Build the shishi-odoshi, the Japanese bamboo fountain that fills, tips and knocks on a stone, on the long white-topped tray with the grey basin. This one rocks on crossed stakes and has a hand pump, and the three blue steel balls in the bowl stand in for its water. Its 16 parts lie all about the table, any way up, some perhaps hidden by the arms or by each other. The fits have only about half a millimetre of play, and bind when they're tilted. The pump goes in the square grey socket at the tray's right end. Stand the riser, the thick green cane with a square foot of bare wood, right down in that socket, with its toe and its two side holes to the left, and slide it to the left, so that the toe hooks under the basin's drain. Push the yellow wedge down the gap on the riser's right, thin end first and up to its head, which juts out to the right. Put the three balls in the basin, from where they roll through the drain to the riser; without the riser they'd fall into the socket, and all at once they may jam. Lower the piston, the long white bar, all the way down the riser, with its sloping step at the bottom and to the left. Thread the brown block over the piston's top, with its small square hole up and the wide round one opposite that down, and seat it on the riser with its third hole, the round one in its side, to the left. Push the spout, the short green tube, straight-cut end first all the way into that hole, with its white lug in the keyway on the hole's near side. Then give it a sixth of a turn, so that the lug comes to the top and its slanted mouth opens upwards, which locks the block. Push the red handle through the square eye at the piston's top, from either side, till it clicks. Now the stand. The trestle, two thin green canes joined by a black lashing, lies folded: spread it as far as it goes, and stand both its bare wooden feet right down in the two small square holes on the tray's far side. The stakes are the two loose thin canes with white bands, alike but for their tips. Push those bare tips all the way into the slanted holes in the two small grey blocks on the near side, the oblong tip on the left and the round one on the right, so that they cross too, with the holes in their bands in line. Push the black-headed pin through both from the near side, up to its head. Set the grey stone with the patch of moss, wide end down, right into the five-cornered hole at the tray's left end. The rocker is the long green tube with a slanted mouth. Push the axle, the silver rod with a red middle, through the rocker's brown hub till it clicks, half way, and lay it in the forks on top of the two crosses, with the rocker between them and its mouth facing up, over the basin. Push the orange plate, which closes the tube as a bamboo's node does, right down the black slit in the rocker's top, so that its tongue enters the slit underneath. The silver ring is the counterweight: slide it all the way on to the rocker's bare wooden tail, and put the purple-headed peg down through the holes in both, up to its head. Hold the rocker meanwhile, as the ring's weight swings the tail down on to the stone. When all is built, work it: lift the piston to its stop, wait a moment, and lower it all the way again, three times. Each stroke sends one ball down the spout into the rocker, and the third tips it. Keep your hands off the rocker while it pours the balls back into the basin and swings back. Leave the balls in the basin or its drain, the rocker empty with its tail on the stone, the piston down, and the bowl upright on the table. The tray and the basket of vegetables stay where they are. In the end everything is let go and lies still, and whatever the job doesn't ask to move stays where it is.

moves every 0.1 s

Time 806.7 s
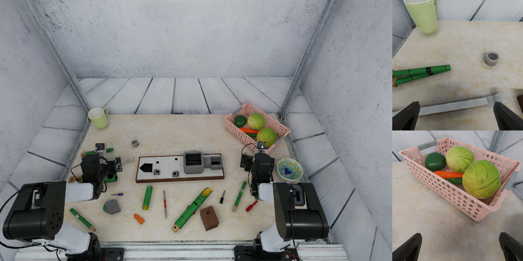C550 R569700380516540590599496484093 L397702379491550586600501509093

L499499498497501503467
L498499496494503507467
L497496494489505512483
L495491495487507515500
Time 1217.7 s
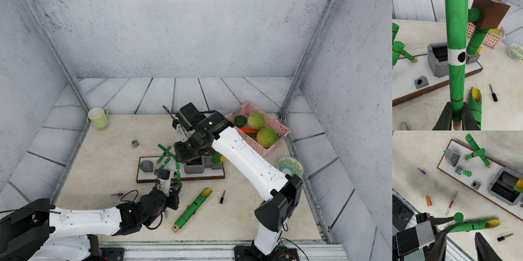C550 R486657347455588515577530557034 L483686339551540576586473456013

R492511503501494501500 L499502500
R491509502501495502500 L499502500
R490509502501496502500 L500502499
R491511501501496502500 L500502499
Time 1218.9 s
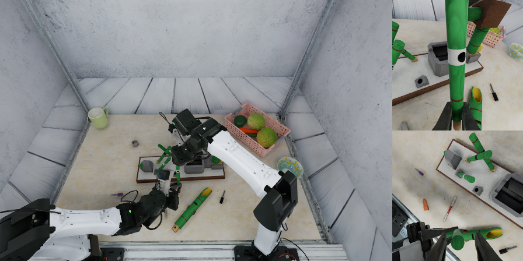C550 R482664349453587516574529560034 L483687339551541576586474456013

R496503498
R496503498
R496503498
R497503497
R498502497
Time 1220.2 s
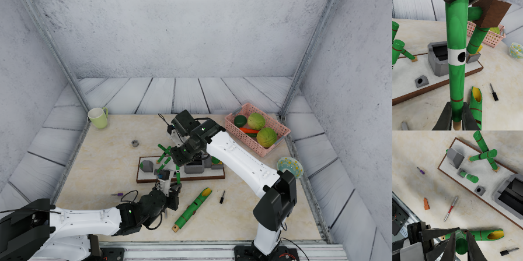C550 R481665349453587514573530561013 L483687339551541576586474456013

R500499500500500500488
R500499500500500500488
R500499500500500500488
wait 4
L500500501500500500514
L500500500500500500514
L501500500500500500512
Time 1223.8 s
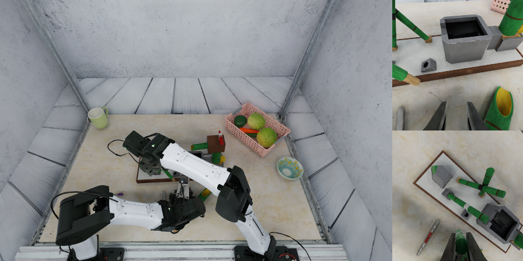C550 R461676355485587547571476567013 L489703342512554583599498487026

R494508519515505493490 L497496501502498502500
R493509516514504494490 L498497501
R496506514511504496490 L499498501
R497503513510504497490
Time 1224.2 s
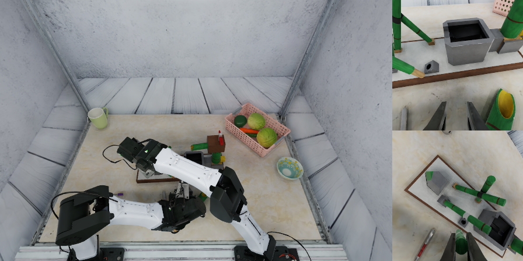C550 R458679357490584554570467564013 L488702343510553584599499489026

R498502513509504497490
R497504512509504496490
R496506511509504496490
R497506510509504496490
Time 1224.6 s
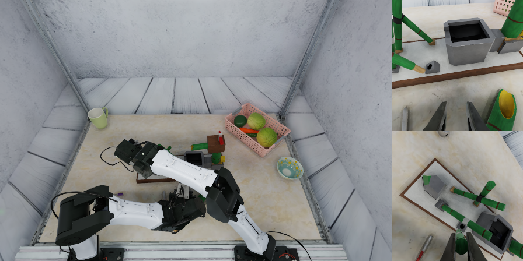C550 R456681359493581558569462562013 L488702343510553584599500489026

R499503509508503497490
R501500509507503498490
R502498509506503499490
R503498508505503499490
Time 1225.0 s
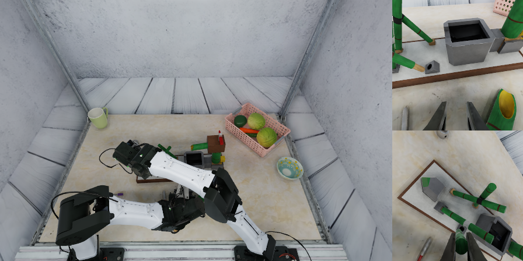C550 R456682359494580560569460560013 L488702343510553584599500489026

R503499507505503499490
R503500507504503499490
R503500506504503499490
R503502504502502499490
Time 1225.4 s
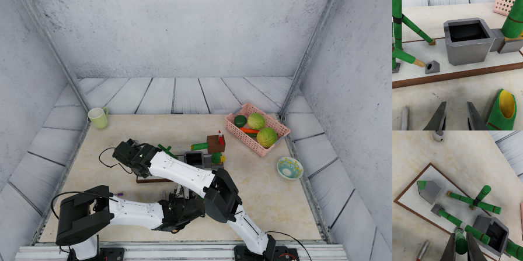C550 R456681361495577563570457558013 L488703343510553584599500489026

R502503502
R502504500
R502505500
R501504499
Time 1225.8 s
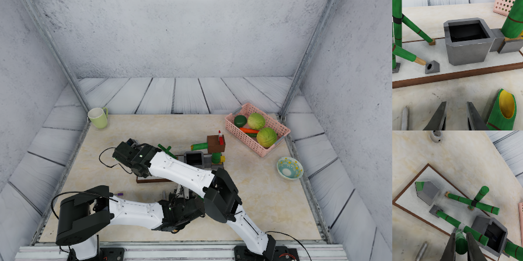C550 R456681361495577564570456557013 L488703343510553584599500489026

R501503499
R501502500
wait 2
R501502501499501500490
R502502502498502500490
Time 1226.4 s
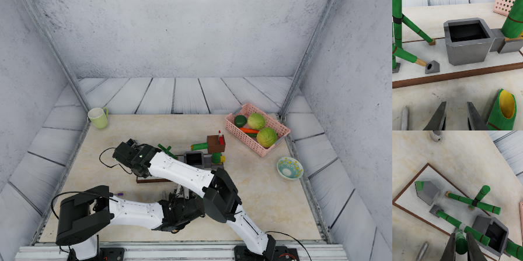C550 R456682361496577564570457557013 L488703343510553584599500489026

R502503504497503500490
R502501505497504500490
R501497504498503501490
R502494503
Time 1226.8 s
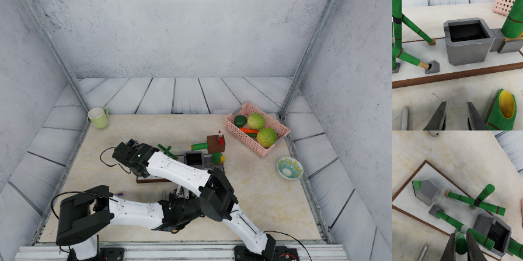C550 R456684362499578562571457555013 L488703343510553584599500489026

R502493501
R501493501
R501494501
R501496501
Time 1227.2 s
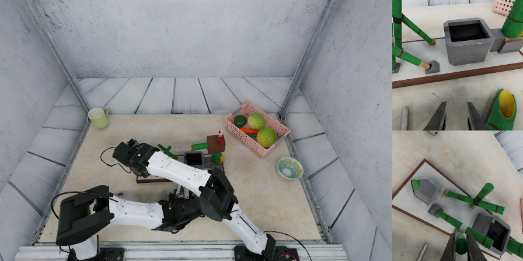C550 R457684362500578562571456555013 L488703343510553584599500489026

R502497501
R502499500
R502500500
R502501499
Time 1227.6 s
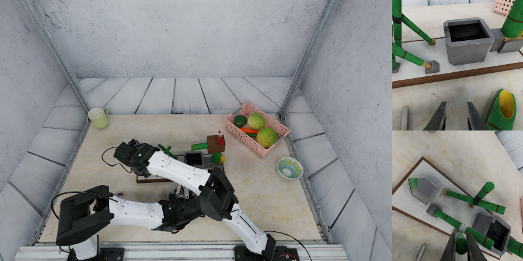C550 R458685363501579562571456555013 L488703343510553584599500489026

R501497499
R500494499500500503490
R499492498500499503490
R499492498500499503490
R499493498500499503490
R500493498
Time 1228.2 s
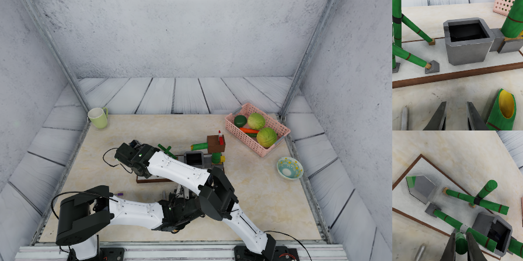C550 R458687363502579562571456555013 L488703343510553584599500489026

R499493498
R499493498
R499493498
R499493498
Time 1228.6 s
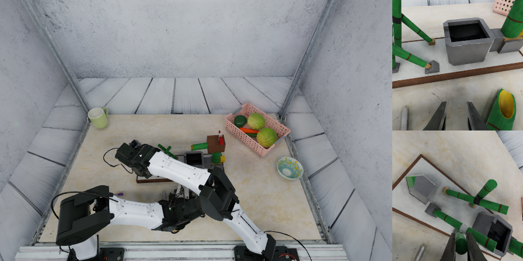C550 R458687363501579562571456555013 L488703343510553584599500489026

R499494498
R499494498
R499495499
R499498499
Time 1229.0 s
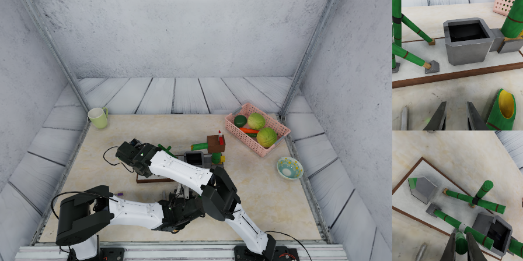C550 R458685363499579562572458555013 L488703343510553584599500489026

hold
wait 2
R503506500
R506511500499499499490
R508515500
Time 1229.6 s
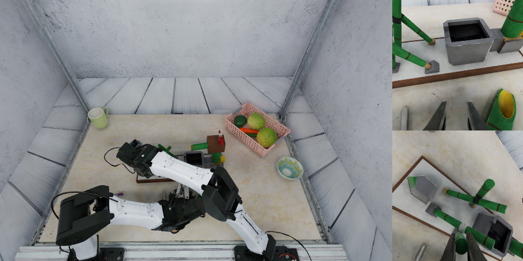C550 R459686363499579562572458555013 L488703343510553584599500489026

R508515499
R508517499497500497490
R507518498496500496490
R508517498496500495490
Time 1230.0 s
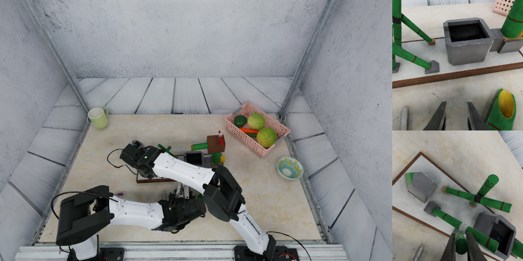C550 R460688363498579562572458556013 L488703343510553584599500489026

R508517498496500495490
R508517498496501495490
R508517498496501494490
R508517498496501494490
R507516499496501495490
R506516499496501495490
R503508499498501498490
R499500500500500500490
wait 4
R499501500500500500514
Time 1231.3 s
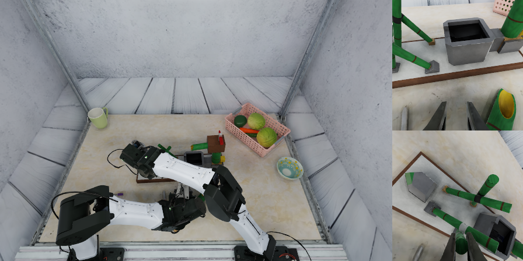C550 R460688363498579561572458556014 L488703343510553584599500489026

R499501500500500500514
R499501500500500500512
R498499502
R498498503
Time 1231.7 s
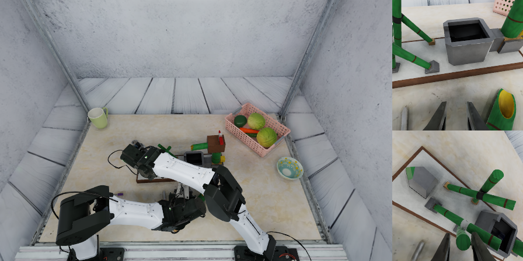C550 R461689362499580559571459557026 L488703343510553584599500489026

R498498503
R497498503
R498498503
R498498503
R499497503
R499497502
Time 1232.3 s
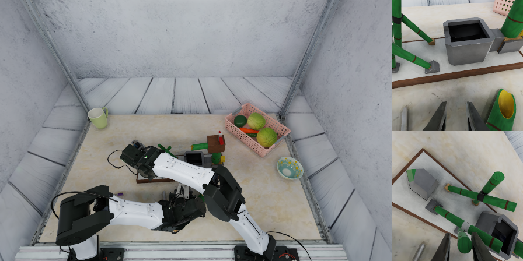C550 R460689362498580560571459557026 L488703343510553584599500489026

R500498502
R500498501
hold
hold
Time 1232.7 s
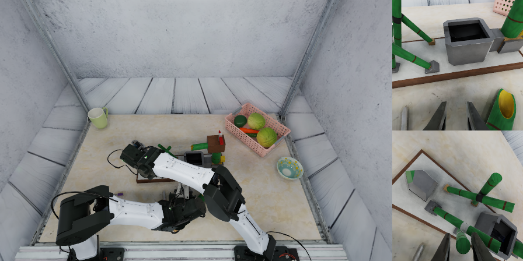C550 R460689362498579561571459557026 L488703343510553584599500489026

hold
hold
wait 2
R500493494 L500500500500500500506
R500486488 L500500500500500500506
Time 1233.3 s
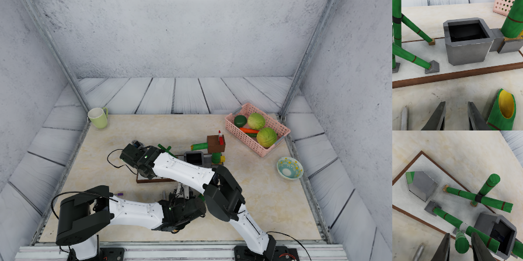C550 R460688362498579561572459556026 L488703343510553584599500489030

R500480483
R501477479
R511479480498499500500 L511499494500503500500
R521483483497499500500 L523499489500505500500
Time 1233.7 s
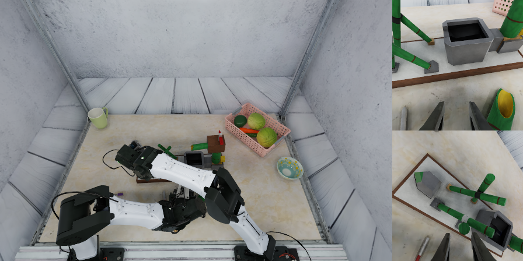C550 R459684358498579561571458557026 L490702342511553584599499488031

R537486486495498501500 L534499483500508500500
R545484488493497504500 L538500480500509500500
R543484491493497506500 L531502483500508501500
R539484494493496508500 L529506484500507502500
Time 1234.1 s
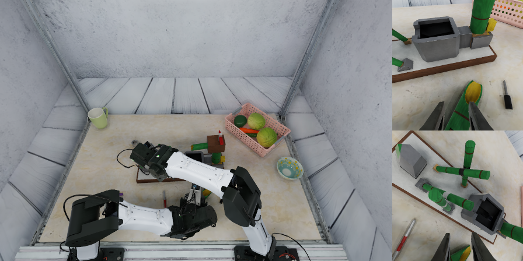C550 R473681356499582557572462558026 L502702336519552583598497479031

R536489491493494508500 L529509485500507502500
R539494489492493507500 L532510483500508502500
R527494490493494506500 L523508487500506501500
R526492490494494507500 L523509488500505501500
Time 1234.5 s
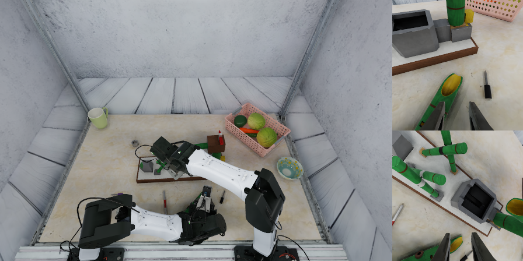C550 R486680356494585552573468560026 L511705331525552582596498472031

R528493489494494508500 L524512489500505500500
R539497486493494508500 L529516487500506500500
R530494489495495507500 L521513489500505500500
R527492490496495508500 L517511491500504500500
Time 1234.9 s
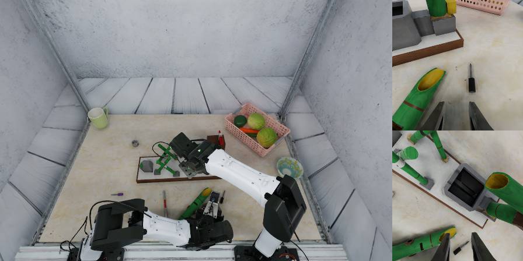C550 R497679354491587548575474561026 L518710328528552580595498468031

R527495489496495509500 L517508493500504500500
R536498486495496509500 L520510492500504500500
R528497489496496507500 L515509493500503500500
R525494489498496508500 L508506495
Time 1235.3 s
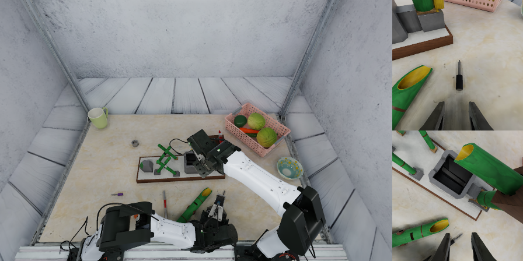C550 R509677354486588546578481560026 L523713326531552580594498465031

R527497488497496508500 L503502498
R536500485496498509500
R527498488498498508500
R525497487499497508500
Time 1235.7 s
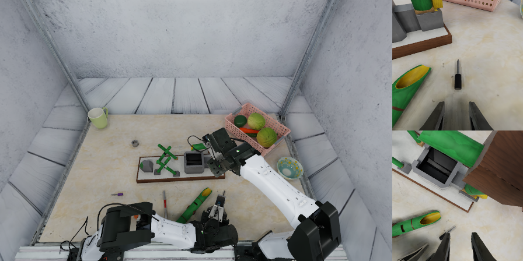C550 R521676353483587546581486556026 L523713326531552579594498465031

R526499486499498508500
R535500486499500509500
R524499488500499508500
R522499487501498508500
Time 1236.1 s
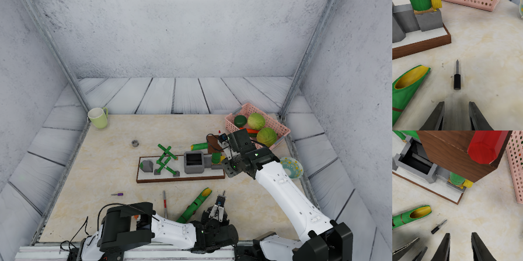C550 R533675352482586548586490550026 L524713326531552579593498465031

R524501487501499509500
R533501487501502509500
R522499489502500508500
R518498489503499508500
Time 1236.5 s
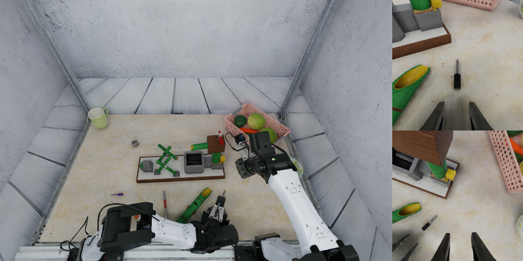C550 R545674351481584551590494542026 L524713326531552579593498464031

R521501488503500508500
R531501488505504508500
R519500490505501507500
R516499491506500507500
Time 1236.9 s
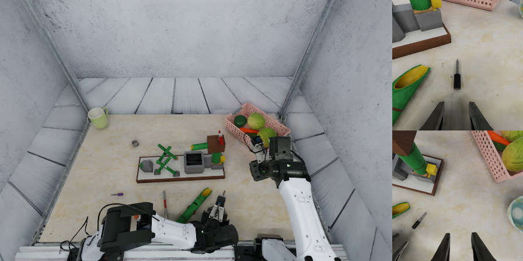C550 R557674348484582555595497532026 L524713326531552579593498464031

R515498493507500506500
R520499494507502506500
R515498495507500505500
R504498497506497505500
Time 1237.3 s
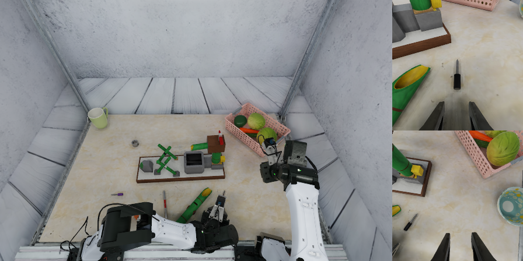C550 R566674347487579560597499523026 L524713326531552579593498464031

R500499497506496504500
R499499497506496504500
R501499497506497503500
R500498498506497503500
